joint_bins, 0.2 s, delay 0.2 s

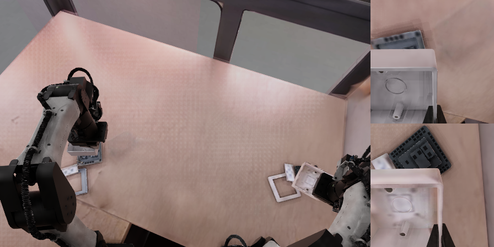R joints -50 79 57 -56 -1 -18, 178 -432 104, 15 -14 -98, -52 -85 4, 3. L joints 6 104 86 -77 -1 4, 310 267 111, -10 0 -100, 4 -100 -1, 3. Camera 21 -5 839, 46 -1 -89, 2 -100 2

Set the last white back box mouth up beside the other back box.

128 128 128 128 128 128 0 100 136 134 136 128 123 0
